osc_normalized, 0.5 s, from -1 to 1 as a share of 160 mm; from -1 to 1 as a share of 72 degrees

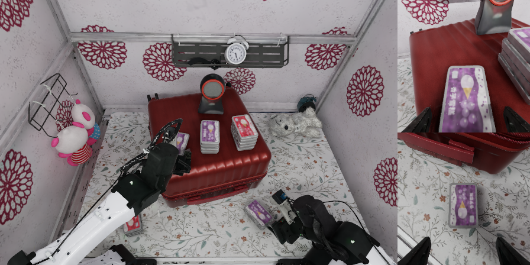R 136 -196 119, 49 36 -79, 60 -80 0, 80. L 306 142 274, 88 -18 -44, -21 -98 -1, 86. Camera -121 77 879, 64 -2 -77, -1 -100 1

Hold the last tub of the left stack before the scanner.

[0.000, 0.000, 0.000, 0.000, 0.000, 0.000, -0.74, -0.003, 0.003, -0.001, 0.000, 0.000, 0.000, -0.91]
